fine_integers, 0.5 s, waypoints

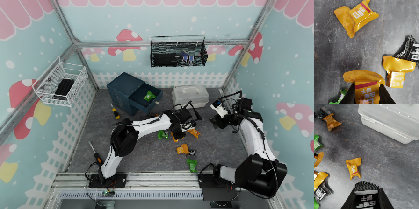R 294 -307 186, 50 38 -77, 60 -80 0, 30. L 244 -113 82, 9 -31 -94, -96 -28 0, 31. Camera -136 30 859, 63 0 -78, 0 -100 0
29397,-30698,18622,-26264,-8809,-9331,2974,24421,-11337,8166,23325,-17513,3946,3054

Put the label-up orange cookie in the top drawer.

29398,-30670,18636,-26252,-8809,-9335,0,33826,446,24621,25023,-12640,7159,0
